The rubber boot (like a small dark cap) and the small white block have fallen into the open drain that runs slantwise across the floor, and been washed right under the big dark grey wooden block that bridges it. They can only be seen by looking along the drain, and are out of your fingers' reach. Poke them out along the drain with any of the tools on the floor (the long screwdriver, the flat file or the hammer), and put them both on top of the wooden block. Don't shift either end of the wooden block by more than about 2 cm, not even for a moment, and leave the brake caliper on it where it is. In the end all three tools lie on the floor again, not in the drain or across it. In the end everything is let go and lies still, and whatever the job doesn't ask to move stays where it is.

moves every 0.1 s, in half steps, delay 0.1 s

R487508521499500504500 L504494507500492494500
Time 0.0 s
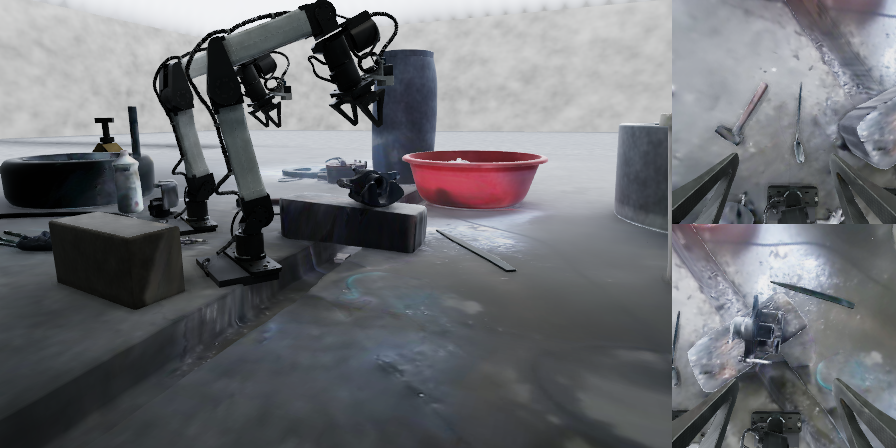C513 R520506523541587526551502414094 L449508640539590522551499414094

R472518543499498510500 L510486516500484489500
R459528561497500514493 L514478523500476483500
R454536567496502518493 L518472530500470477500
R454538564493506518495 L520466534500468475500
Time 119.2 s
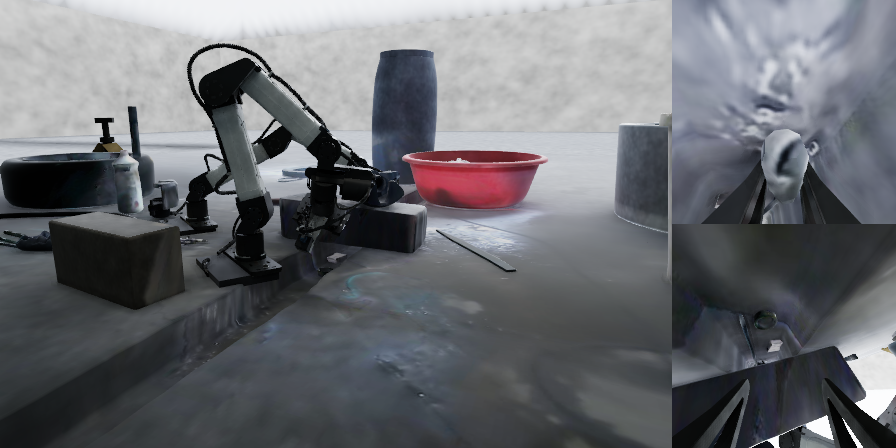C513 R492572523492579561408471526073 L528598585517596476596479480030

L494512503
L494512500
L494512500
L494512500
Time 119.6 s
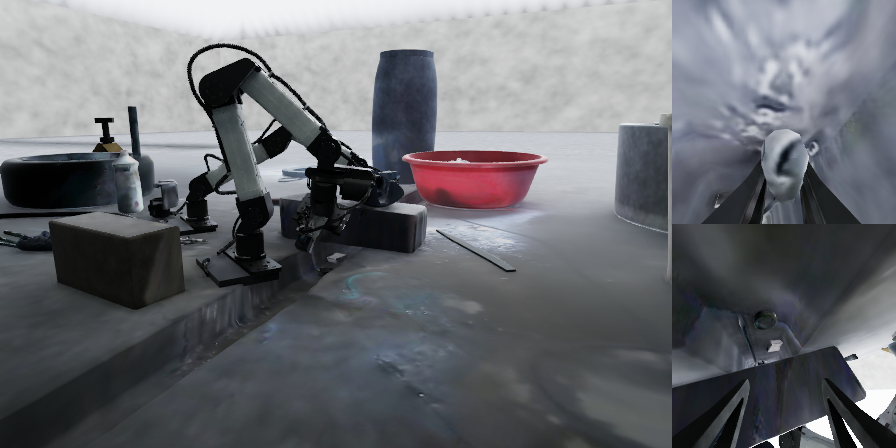C513 R492572523492579561408471526073 L528598585517596476596479481030

L494512500
L501498516501502499490
L509484531506502494490
L516470544508502489490
L523456559513502484490
L529442571515502482490
L533428578520502477490
L527424575521504479490
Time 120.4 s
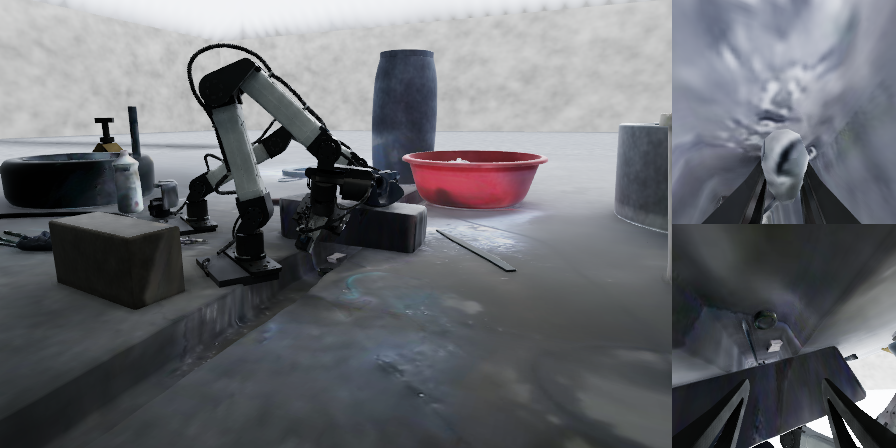C513 R492572523492579561408471526073 L529598590518595476595477481030

L520422565521506482490
L513418558520508483490
L509414557520508483490
L504416555521510484490
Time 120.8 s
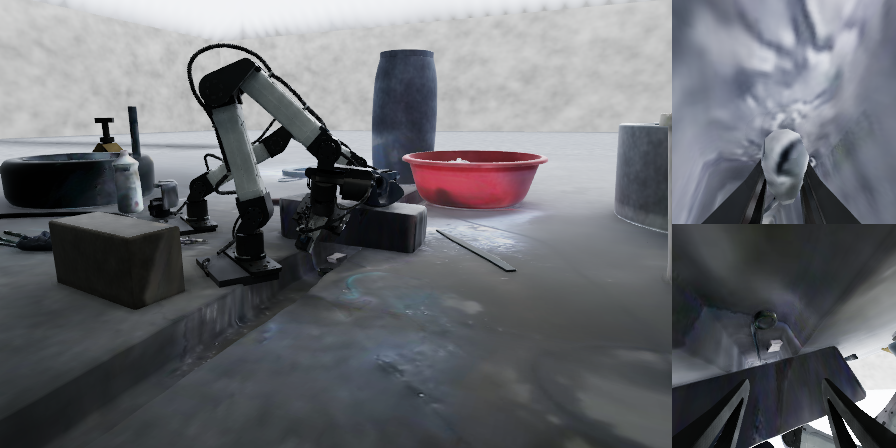C513 R492572523492579561408471526073 L528598594519596478595477480030

L503418551520510486490
L500424551520510489490
L495430551518508490490
L495432551518506493490
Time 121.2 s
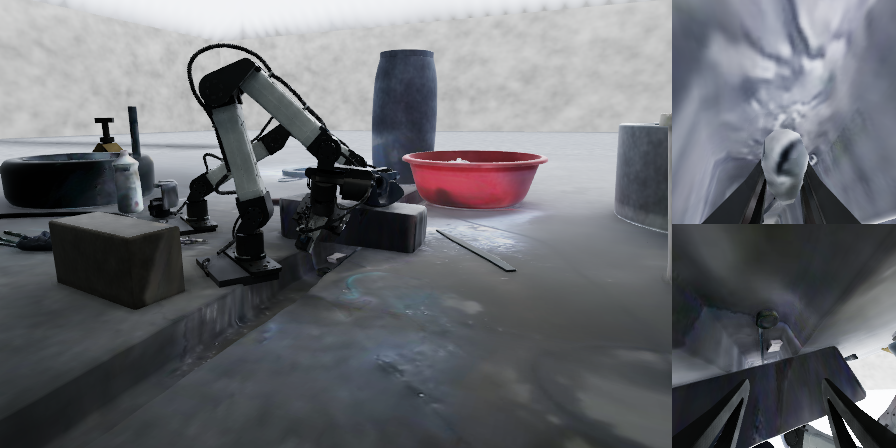C513 R492572523492579561408471526073 L528596595520596478594475476030

L493438547518506493490
L492444542518504496490
L492444542517504497490
L490448538517504497490
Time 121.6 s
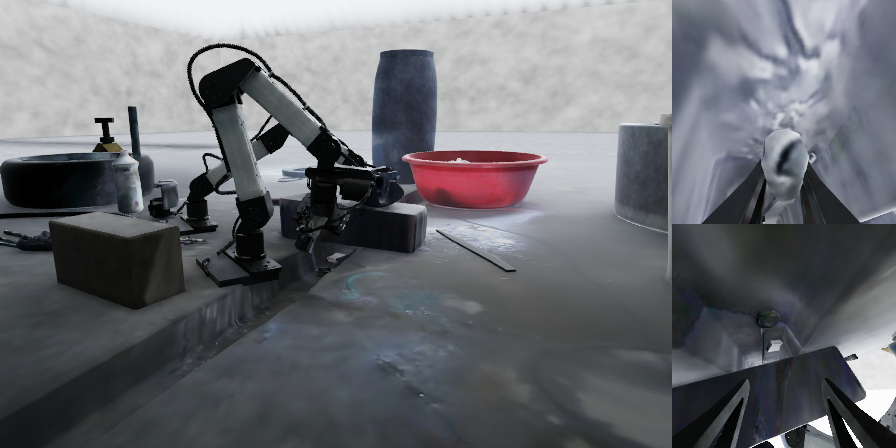C513 R492572523492579561408471526073 L528596595521595478593474475030

L490454535517502500490
L490454535517502500490
L490454535517502500490
L490454535517502500490
L490454535517502500490
L490454535517502500490
L490458533516502499490
L493466527511500500490
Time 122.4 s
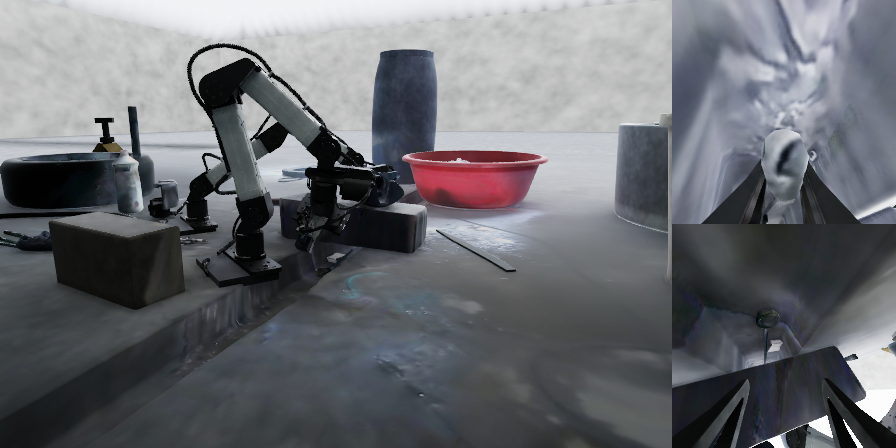C513 R492572523492579561408471526073 L527593597520596482593475472030

L501480510
L507494493
L510500487
L510500487
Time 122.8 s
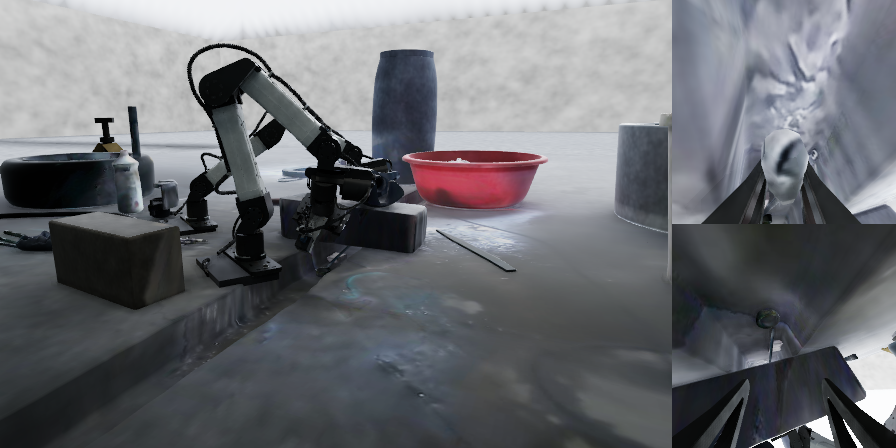C513 R492572523492579561408471526073 L525590601520597486593477472030

L510500487
L508500489
L508500491
L508498494
L508498494
L508500494
L508502494
L506504494
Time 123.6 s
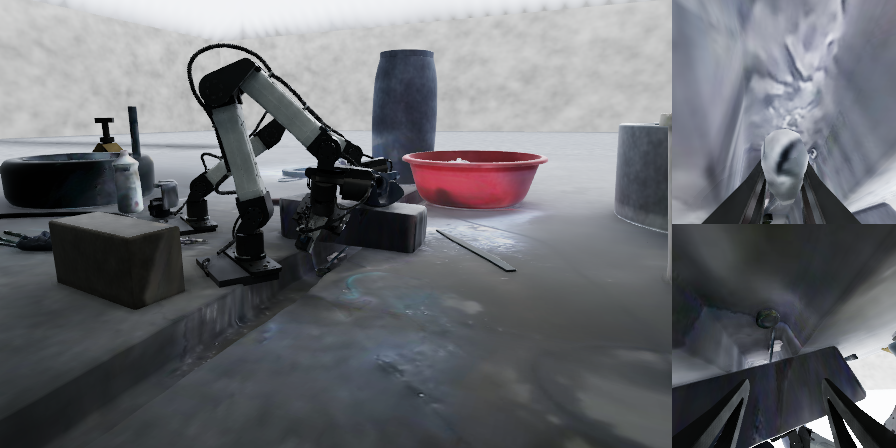C513 R492572523492579561408471526073 L526590601520597486593477471030

L506504494
L504504496
L504504496
L501504496
L501504496
L501506496
L501506496
L501506496
L500506494
L499506496
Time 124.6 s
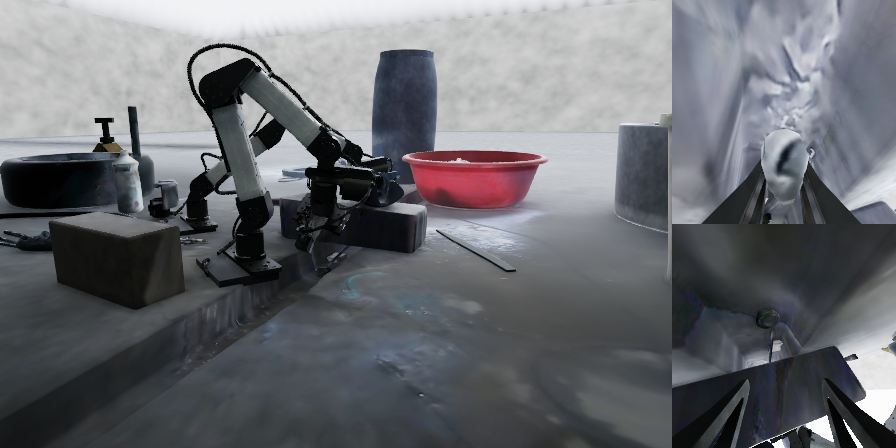C513 R492572523492579561408471526073 L526589601521597486593476472030

L500506497
L499506499
L500506500
hold
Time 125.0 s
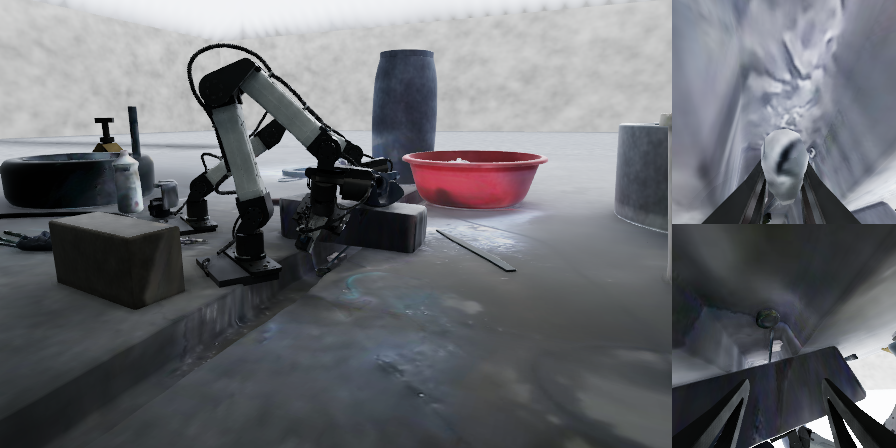C513 R492572523492579561408471526073 L526590601520597486593477472030

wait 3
L501502499
L501504496
L500506492
L500508489500502500490
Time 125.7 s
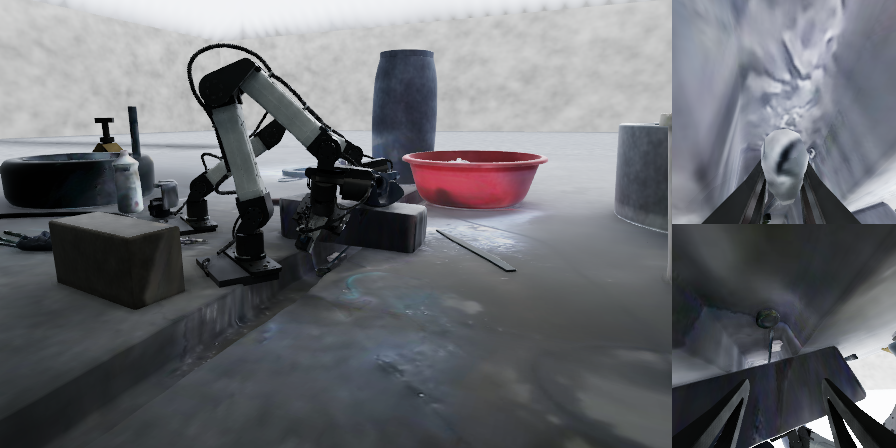C513 R492572523492579561408471526073 L526590600521597486593476472030

L499508490
L496508496
L496508490
L500504483500504500490
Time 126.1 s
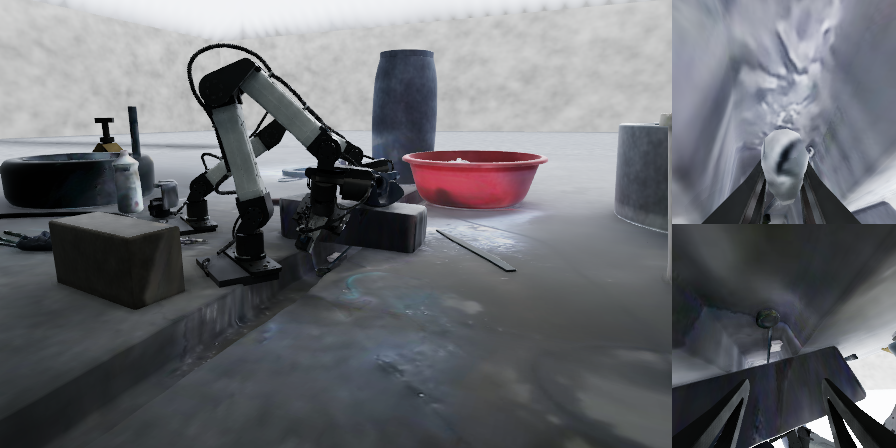C513 R492572523492579561408471526073 L527590599521597485593476471030

L500504475
L501504470
L501504470499504499490
L503504475
